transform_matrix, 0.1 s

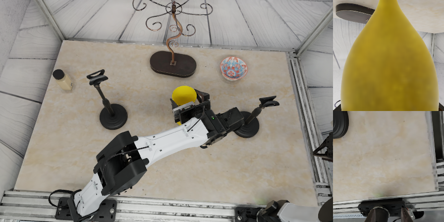R 190 -433 186, 3 20 -98, -33 -92 -20, 29. L 366 -9 184, 85 41 -33, -45 89 -4, 83. Camera 15 41 829, 42 1 -91, 5 -100 1
right matrix: 0.944 -0.329 0.028 0.190 -0.328 -0.924 0.198 -0.433 -0.039 -0.196 -0.980 0.186; gripper: 0.029
left matrix: -0.282 -0.446 0.850 0.366 -0.185 0.894 0.408 -0.009 -0.941 -0.043 -0.334 0.184; gripper: 0.083

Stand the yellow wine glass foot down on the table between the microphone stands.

right matrix: 0.944 -0.329 0.026 0.190 -0.328 -0.923 0.199 -0.433 -0.041 -0.197 -0.980 0.186
left matrix: -0.256 -0.451 0.855 0.363 -0.119 0.892 0.436 -0.003 -0.959 0.010 -0.282 0.186; gripper: 0.079
